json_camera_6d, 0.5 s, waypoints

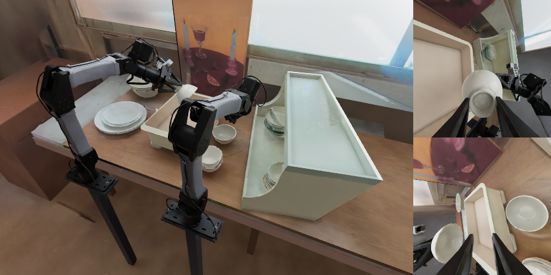R 66 -124 1068, -32 -11 94, 46 85 25, 34. L -123 -211 1073, 85 31 43, 52 -36 -77, 46. Camera 850, -1 -73 -68
{"right": {"position": [0.066, -0.124, 1.068], "rotation": [0.831, -0.510, 0.224, 0.456, 0.853, 0.254], "gripper": 0.034}, "left": {"position": [-0.123, -0.211, 1.073], "rotation": [0.087, -0.879, 0.468, 0.520, -0.361, -0.774], "gripper": 0.046}}

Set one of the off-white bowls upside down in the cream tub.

{"right": {"position": [0.110, -0.052, 1.113], "rotation": [0.763, -0.638, 0.105, 0.646, 0.747, -0.154], "gripper": 0.034}, "left": {"position": [-0.116, -0.176, 1.093], "rotation": [0.283, -0.887, 0.364, 0.802, 0.011, -0.598], "gripper": 0.001}}
